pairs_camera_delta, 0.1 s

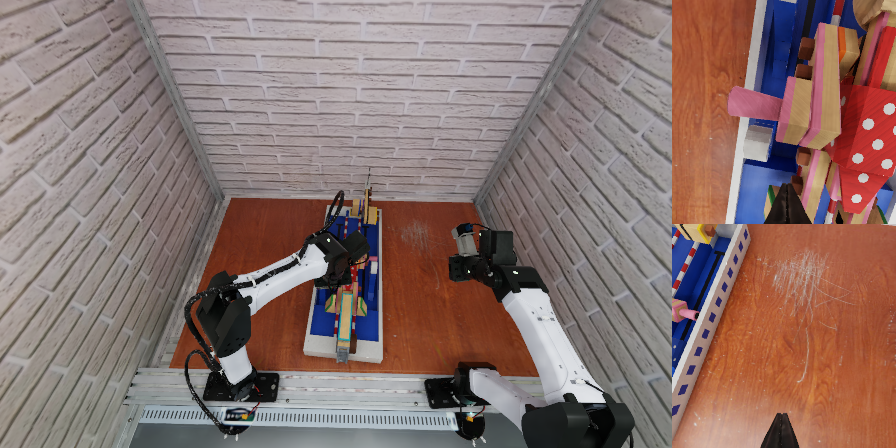R 339 111 785, -11 -1 99, 99 -11 11, 0. L -14 170 817, -5 40 92, 99 -7 8, 0. Camera 890, 1 -63 -78

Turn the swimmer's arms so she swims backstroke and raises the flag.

R: position x=+0 y=+0 z=+0 rotation rx=-0.1 ry=+0.0 rz=-0.1 | L: position x=-4 y=+15 z=+37 rotation rx=-0.2 ry=-0.9 rz=+0.8
